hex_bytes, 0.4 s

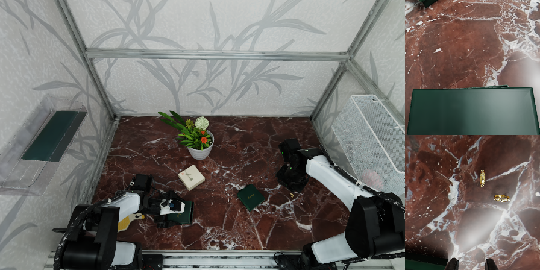R 349 788 381, 10 99 9, 72 -1 -69, 23. L -80 837 294, 81 58 4, -8 18 -98, 84. Camera 885, 1 77 63, 100 -1 0

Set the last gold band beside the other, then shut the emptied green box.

8007FE801804804800C048197F08318017FF7FF21B
